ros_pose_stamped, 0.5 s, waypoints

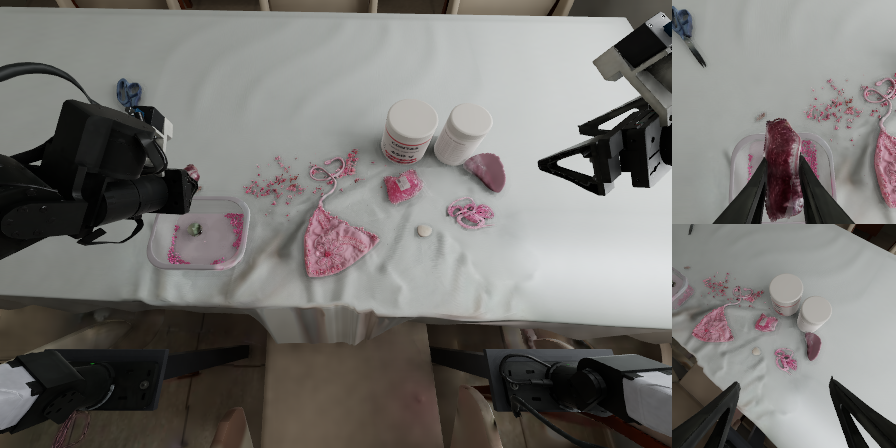R 305 -321 260, 49 38 -78, 60 -80 -1, 88. L 319 249 141, 58 -2 -82, -5 -100 -2, 29. Camera 80 -21 554, 37 1 -93, 0 -100 -1
right_pose: {position: {x: 0.3048, y: -0.3213, z: 0.2595}, orientation: {x: -0.897, y: -0.294, z: -0.311, w: 0.110}}
right_gripper: {position: 0.0879}
left_pose: {position: {x: 0.3194, y: 0.2494, z: 0.1406}, orientation: {x: -0.952, y: 0.026, z: -0.304, w: 0.000}}
left_gripper: {position: 0.0292}

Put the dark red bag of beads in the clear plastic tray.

right_pose: {position: {x: 0.3052, y: -0.3213, z: 0.2600}, orientation: {x: -0.897, y: -0.293, z: -0.312, w: 0.109}}
right_gripper: {position: 0.0885}
left_pose: {position: {x: 0.2690, y: 0.2460, z: 0.0888}, orientation: {x: -0.958, y: 0.052, z: -0.282, w: -0.011}}
left_gripper: {position: 0.0000}
